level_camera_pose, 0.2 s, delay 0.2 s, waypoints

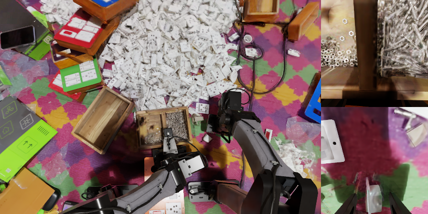R 231 751 108, 2 100 7, 97 -1 -22, 49. L 33 751 14, -5 91 40, 99 0 12, 78. Camera 769, 0 97 25, 100 0 0
R558688277502600507597499478049 L508688253495591540599500512078

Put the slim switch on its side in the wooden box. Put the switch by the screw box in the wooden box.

R558688277502600508598500478048 L508688253495592540599501512077
